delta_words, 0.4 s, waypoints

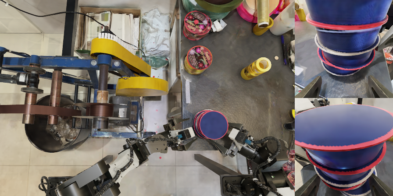R 261 776 -13, -79 31 52, 56 3 83, 77. L 167 808 -5, 91 26 32, 34 0 -94, 75. Camera 843, 0 99 14, 100 0 0

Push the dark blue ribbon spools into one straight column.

R right 2 up 3 away 8 tipaway 1 cw 2 tipright 1 open 1 L right 3 up 4 away 1 tipright 1 close 1
